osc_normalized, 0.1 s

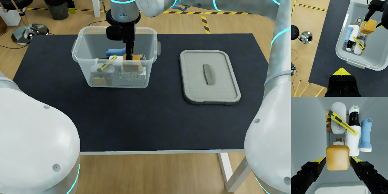R 842 80 125, 0 0 -100, 100 -5 0, 66. L 954 314 268, 1 0 -100, -97 -25 -1, 0. Camera 53 44 795, 65 -2 -76, -2 -100 1

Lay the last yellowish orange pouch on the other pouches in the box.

[-0.002, -0.001, 0.033, -0.006, 0.006, 0.000, -0.99, 0.000, 0.000, 0.000, 0.000, 0.000, 0.000, 1.00]
